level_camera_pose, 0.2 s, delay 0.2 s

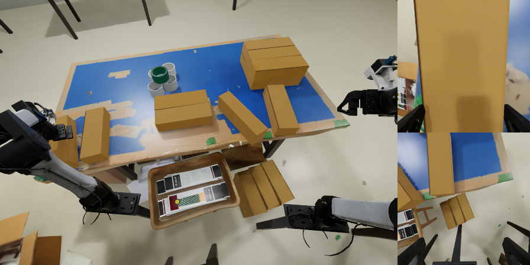R 469 413 326, 4 88 46, 100 -1 -8, 95. L -702 648 387, -38 91 17, 87 29 39, 94. Camera 720, -4 85 53, 100 5 0
R617603331504588546600499492095 L325662347462591517587529539094

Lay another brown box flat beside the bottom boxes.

L320664346480594529592507539095
